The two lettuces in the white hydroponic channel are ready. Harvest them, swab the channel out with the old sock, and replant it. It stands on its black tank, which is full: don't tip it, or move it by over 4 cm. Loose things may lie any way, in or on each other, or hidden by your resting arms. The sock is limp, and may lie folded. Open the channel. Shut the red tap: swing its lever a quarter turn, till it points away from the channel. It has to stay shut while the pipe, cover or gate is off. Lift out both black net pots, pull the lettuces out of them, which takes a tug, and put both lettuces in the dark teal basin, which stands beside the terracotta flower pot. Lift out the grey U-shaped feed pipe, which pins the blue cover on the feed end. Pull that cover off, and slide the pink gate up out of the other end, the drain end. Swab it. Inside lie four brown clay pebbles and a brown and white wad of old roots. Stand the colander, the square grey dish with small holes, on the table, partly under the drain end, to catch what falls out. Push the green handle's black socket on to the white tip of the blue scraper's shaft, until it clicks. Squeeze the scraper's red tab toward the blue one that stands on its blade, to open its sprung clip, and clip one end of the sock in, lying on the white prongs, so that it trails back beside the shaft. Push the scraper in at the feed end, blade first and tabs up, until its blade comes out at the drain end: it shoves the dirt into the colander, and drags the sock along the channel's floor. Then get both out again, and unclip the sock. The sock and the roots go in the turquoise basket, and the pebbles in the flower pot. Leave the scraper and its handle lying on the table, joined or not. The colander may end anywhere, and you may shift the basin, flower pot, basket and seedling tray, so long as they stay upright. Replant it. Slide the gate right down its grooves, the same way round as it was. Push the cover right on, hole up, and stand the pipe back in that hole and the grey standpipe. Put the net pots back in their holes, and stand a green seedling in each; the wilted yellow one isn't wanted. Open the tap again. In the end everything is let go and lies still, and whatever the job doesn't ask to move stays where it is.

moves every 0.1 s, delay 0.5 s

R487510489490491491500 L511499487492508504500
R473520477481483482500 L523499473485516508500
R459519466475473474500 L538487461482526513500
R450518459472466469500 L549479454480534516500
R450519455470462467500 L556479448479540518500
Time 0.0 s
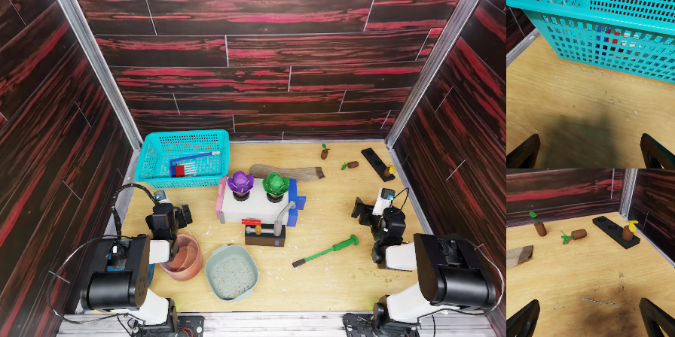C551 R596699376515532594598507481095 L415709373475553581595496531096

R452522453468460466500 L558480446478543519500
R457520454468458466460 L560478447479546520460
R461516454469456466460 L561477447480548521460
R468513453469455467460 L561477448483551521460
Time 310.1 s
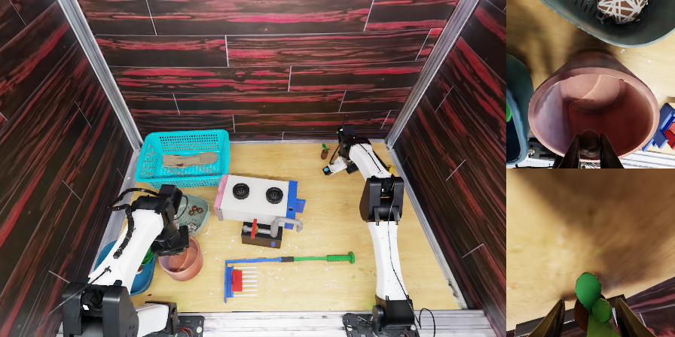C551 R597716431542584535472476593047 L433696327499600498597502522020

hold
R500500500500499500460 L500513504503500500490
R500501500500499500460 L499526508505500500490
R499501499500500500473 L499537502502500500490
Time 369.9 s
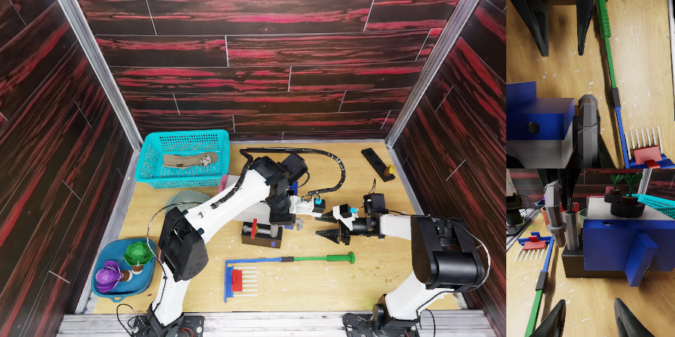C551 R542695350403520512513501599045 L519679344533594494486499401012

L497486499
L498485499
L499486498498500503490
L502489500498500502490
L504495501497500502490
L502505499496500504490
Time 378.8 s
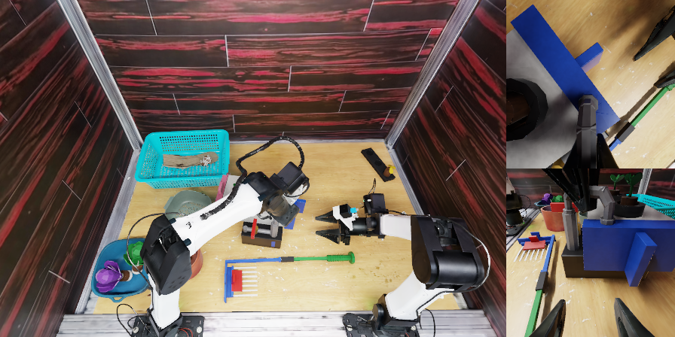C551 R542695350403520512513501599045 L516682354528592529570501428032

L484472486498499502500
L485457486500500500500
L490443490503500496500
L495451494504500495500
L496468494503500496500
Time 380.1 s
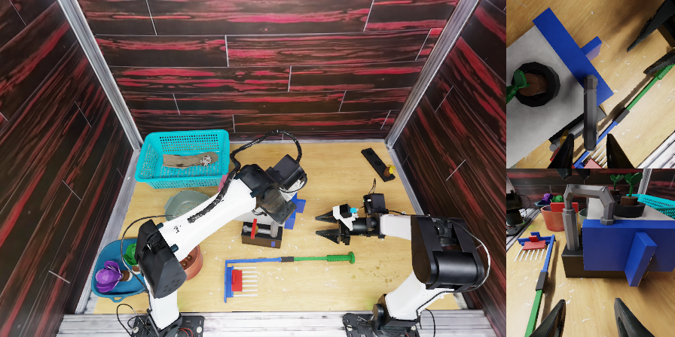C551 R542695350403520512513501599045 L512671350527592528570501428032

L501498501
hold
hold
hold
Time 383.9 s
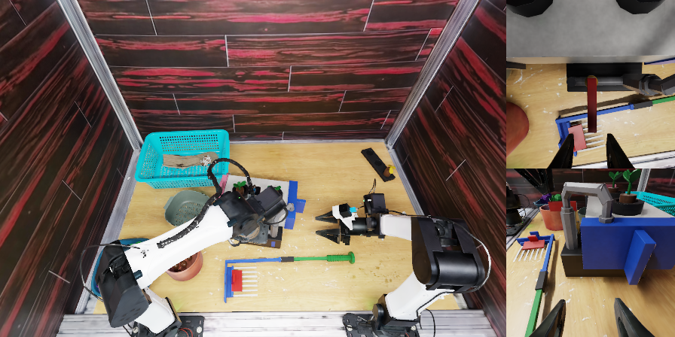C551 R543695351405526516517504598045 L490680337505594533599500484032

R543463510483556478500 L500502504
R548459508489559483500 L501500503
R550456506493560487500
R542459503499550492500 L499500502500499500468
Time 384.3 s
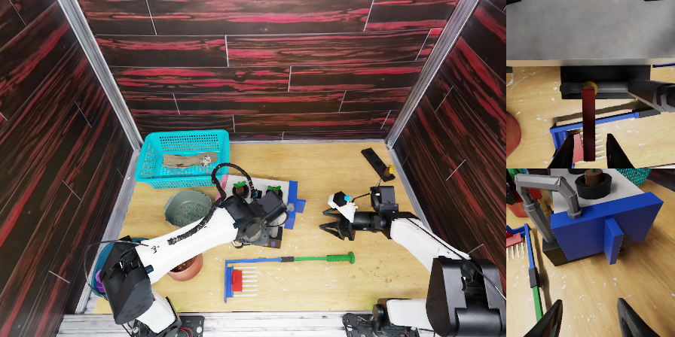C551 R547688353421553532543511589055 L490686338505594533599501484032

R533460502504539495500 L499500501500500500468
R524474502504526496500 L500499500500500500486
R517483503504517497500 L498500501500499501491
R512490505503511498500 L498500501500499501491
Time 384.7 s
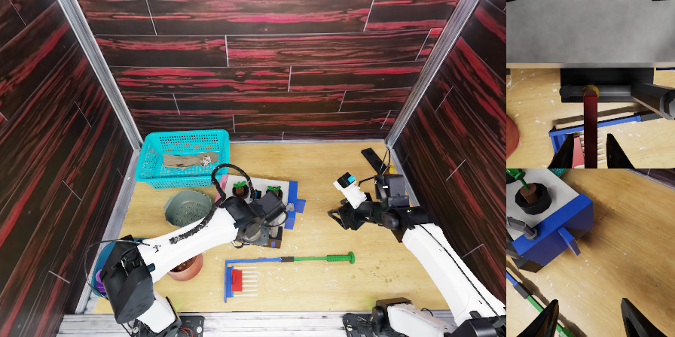C551 R556674355455571554581507558058 L490687339505594533599500485032

R508491505504507498500 L498500501500499501491
R505489506505504499500 L498500501
R503488506505503499500 L498499501
R502488506505502499500 L499499501500510501491
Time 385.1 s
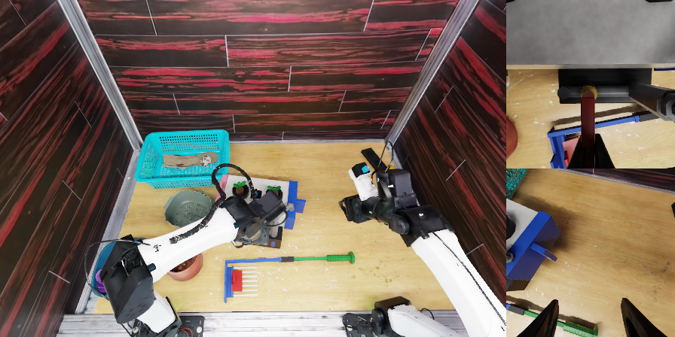C551 R563665355479573565596503527058 L491687339506594533599500485010

R501490505505502500500 L500499502500520501491
R500493504503501500500 L497499502500530500491
R500496503 L496499502501536499491
R499498502 L496499503502539499491
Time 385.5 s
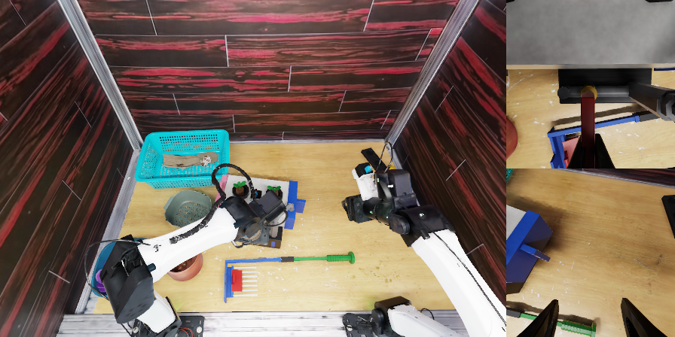C551 R565665354483574565597502523058 L491687339506594533599500485010

L496499503501539499491
L497499503501539499491
L497499503501540499491
L497500504501540498491
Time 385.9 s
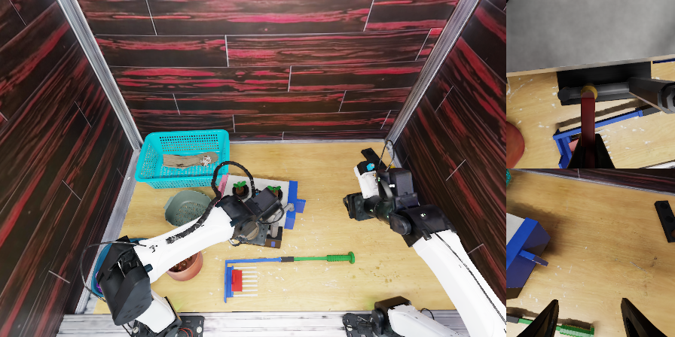C551 R565663356485572568598501521058 L489687340511595530594500467010

L497500503501539498491
L498500503501539498491
L498500503501539498491
L499500503500539499491
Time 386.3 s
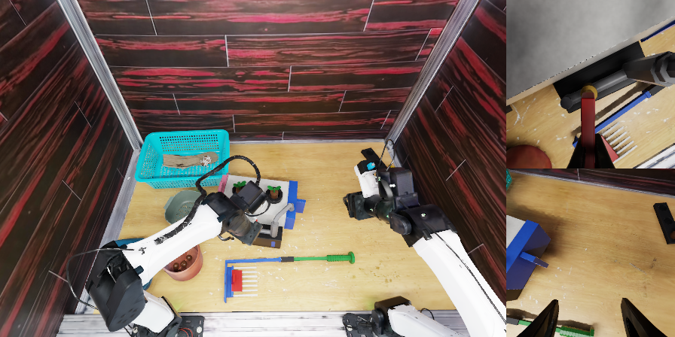C551 R565662356485572568598501521058 L487687341519595525580500440010

L499500503500539499491
L500500503500539499491
L500500503499539499491
L501500503499538499491
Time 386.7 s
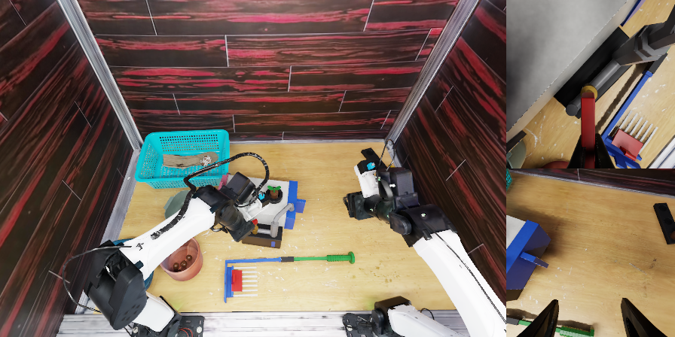C551 R565662356484571568598501521058 L485687343528595516550500414010

L501500503499538499491
L503499505500530499491
L504499507500523499491
L503499504500513499491
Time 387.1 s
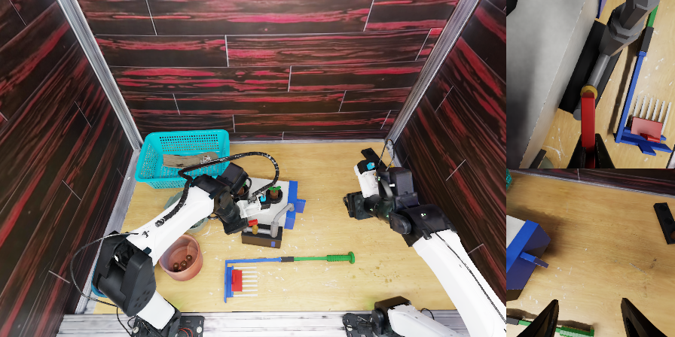C551 R565662356485572568598501521058 L484687346532595507522500402010

L503499502500507499491
L503500501500505499491
L504499503501505499491
L504499503501505499491
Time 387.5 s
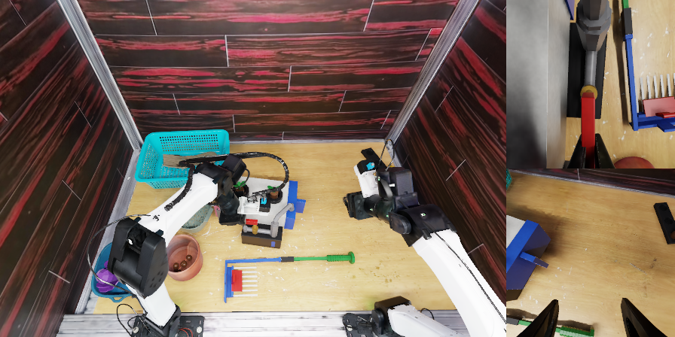C551 R565662356485572568598501521058 L484687349532595495486500401010

L504500502501504498491
L504499502501504498491
L504499502501504498491
L504500502501504498491
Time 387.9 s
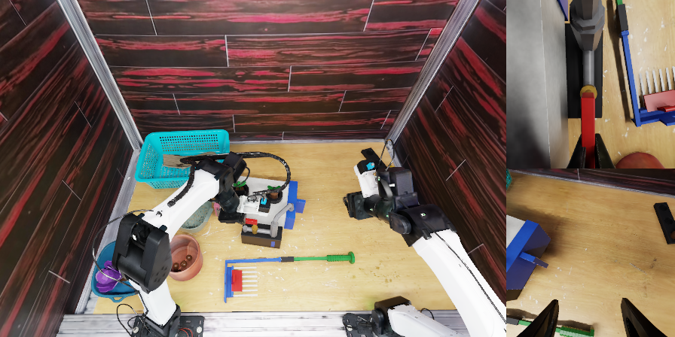C551 R565662356485572568598501521058 L483687349532595494484499401010

L504500502501503498491
L505500501501503498491
L505499501501503498491
L501500499500501500491
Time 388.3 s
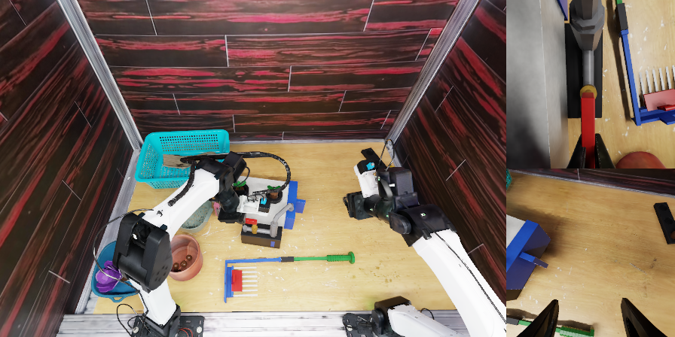C551 R565662356485572568598501521058 L483687350531595493484498401010

L498501498499499501491
L498501498499499501514
L499501499500499500513
L499501499500499500511
L500498498
L501497497
L501497496
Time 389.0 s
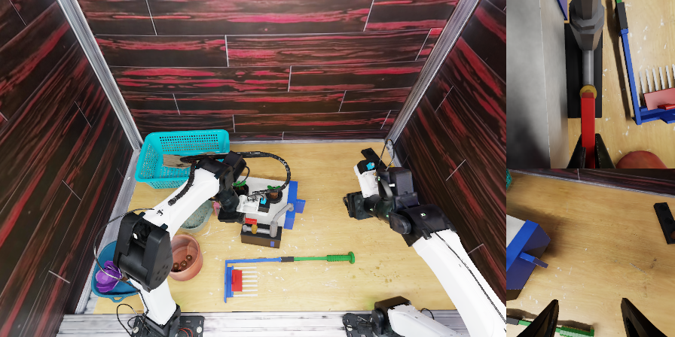C551 R565662356485572568598501521059 L483687350531595493483498401011

L496489495498497500500
L492480493497496500500
L486469499500487500500
L482460506504479499500
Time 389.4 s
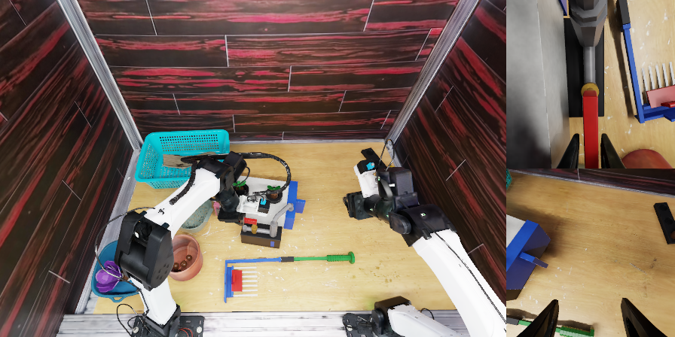C551 R565662356485572568598501521059 L483688350530595494482499402022

L476458511509467497500
L471458514513458496500
L466465513514451493538
L463474513514447491538
L461479513514445488521
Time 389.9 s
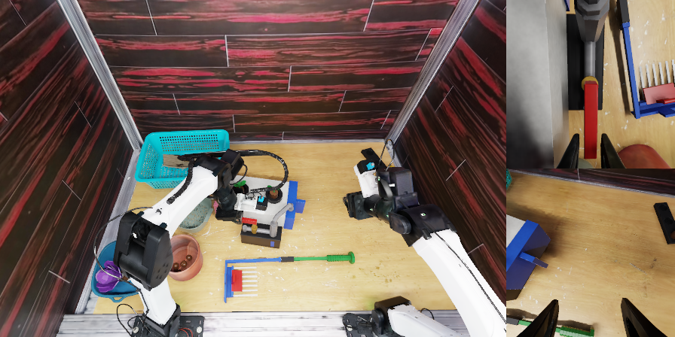C551 R565662356485572568598501521059 L479684351530595495490498401022

L461479516515445485500
L459477515516445483500
L458475515517445481500
L456474513517447479500
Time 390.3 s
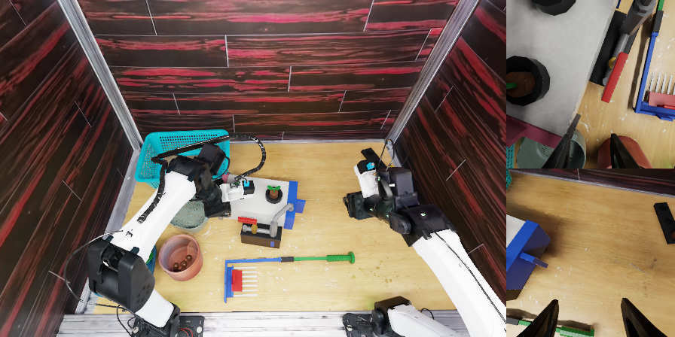C551 R565662356485572568598501521059 L468674353530593520532510406059

L455474511518449478500
L460476508516458482500
L466479504514466485500
L480483505511479490500
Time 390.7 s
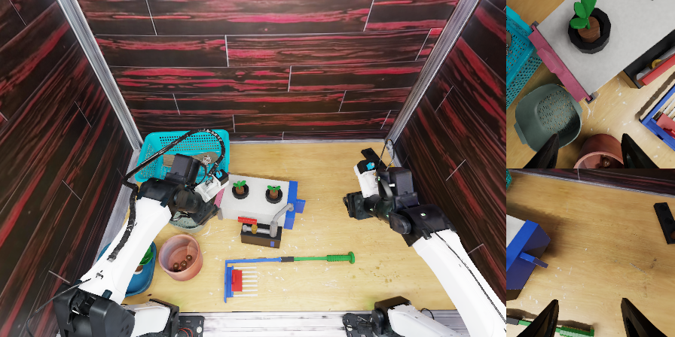C551 R565662356485572568598501521059 L455670354523586546576513437060

L489489506508487494500
L496491506506494497500
L498492506505496498500
L498493505505497499500
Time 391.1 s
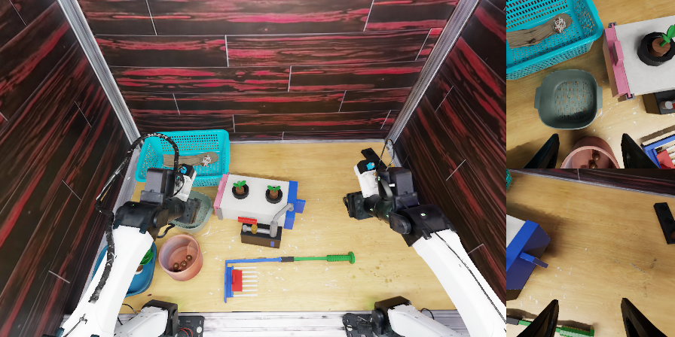C551 R565662356485572568598501521059 L442665354512576564597504477060

L498493505505497499500
L499494504504498499500
L499494503503499500500
L500496502
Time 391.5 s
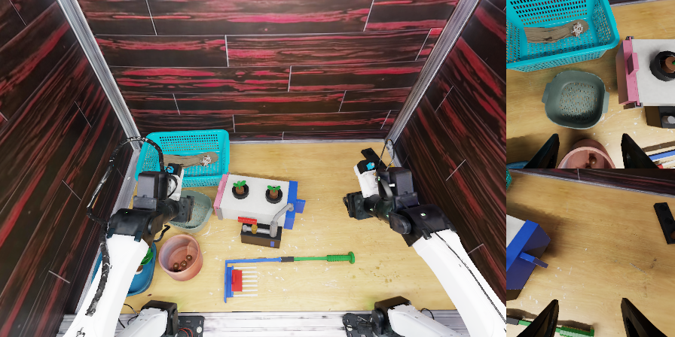C551 R565662356485572568598501521059 L440664354510574567599500485060

L500498501
hold
hold
hold
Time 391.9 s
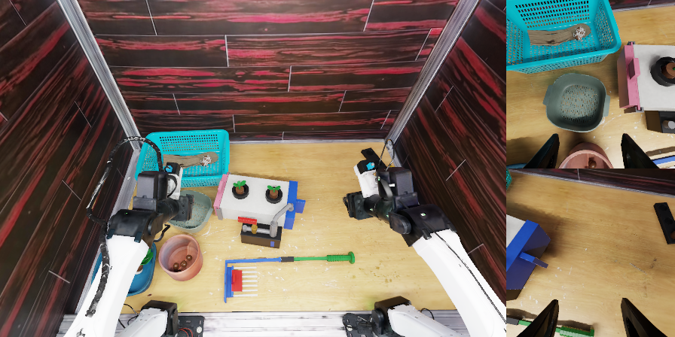C551 R565662356485572568598501521059 L439663355509572569599500487060

hold
hold
hold
hold
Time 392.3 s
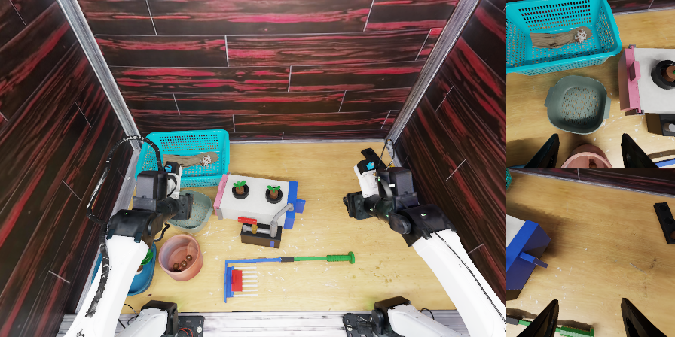C551 R565662356485572568598501521059 L439662355508571570599500488060

hold
hold
hold
hold
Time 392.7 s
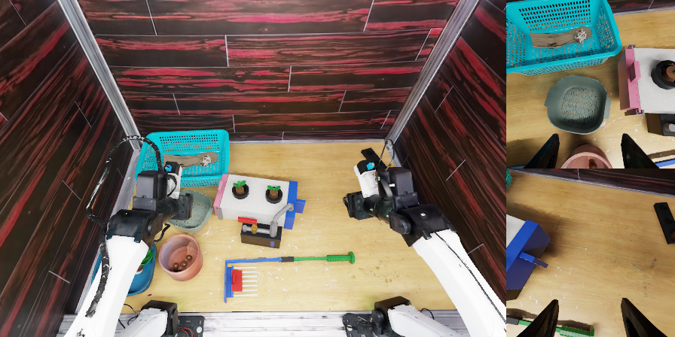C551 R565662356485572568598501521059 L439662355508571570599500488060

hold
hold
hold
hold
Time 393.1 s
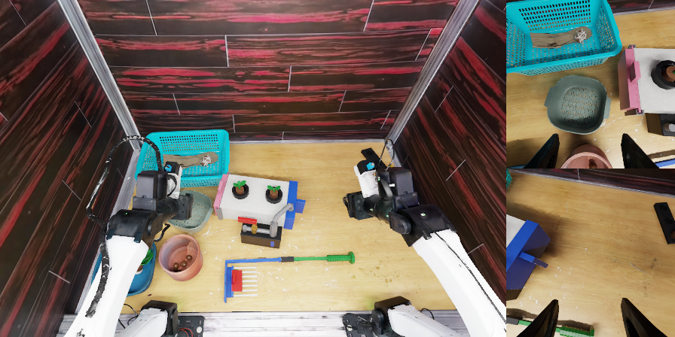C551 R565662356485572568598501521059 L439662355508571570599500488060

done
